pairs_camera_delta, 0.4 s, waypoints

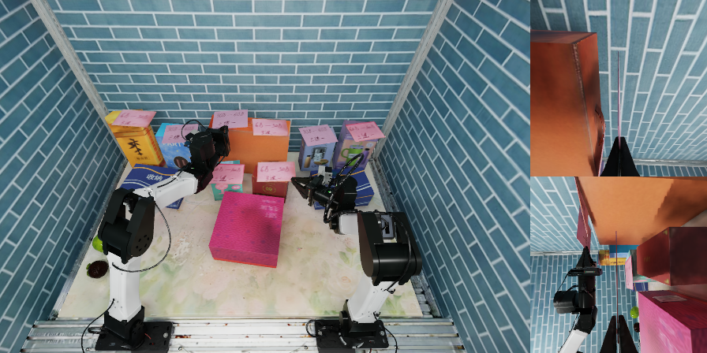R 100 13 874, -80 -43 42, 4 66 75, 1. L -142 -171 912, 22 -74 63, -6 -66 -75, 1. Camera 874, 1 -64 -77

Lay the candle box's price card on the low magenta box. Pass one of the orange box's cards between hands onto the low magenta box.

R: position x=-19 y=+95 z=-49 rotation rx=-3.3 ry=+6.4 rz=+3.9 grip=-1 | L: position x=+57 y=+93 z=-81 rotation rx=+0.3 ry=+0.4 rz=+5.3 grip=-1
